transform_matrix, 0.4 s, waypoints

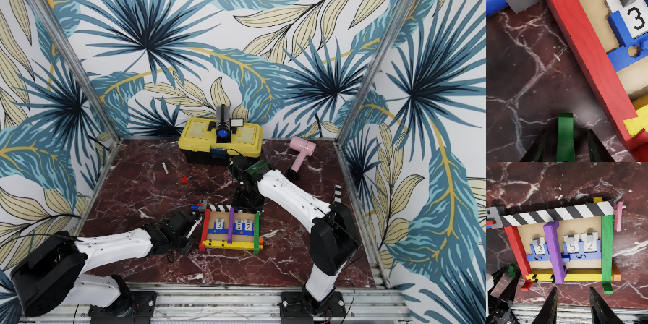R 271 -79 146, 5 16 -99, -17 -97 -16, 29. L 205 125 17, 33 -19 -92, -51 -86 0, 40. Camera -109 -63 898, 62 -1 -79, 0 -100 2
right matrix: 0.984 -0.170 0.054 0.271 -0.177 -0.972 0.157 -0.079 0.026 -0.164 -0.986 0.146; gripper: 0.029
left matrix: 0.792 -0.511 0.333 0.205 -0.473 -0.859 -0.194 0.125 0.386 -0.004 -0.923 0.017; gripper: 0.040

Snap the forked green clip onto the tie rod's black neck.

left matrix: 0.787 -0.525 0.323 0.204 -0.486 -0.851 -0.200 0.125 0.380 0.000 -0.925 0.017; gripper: 0.001
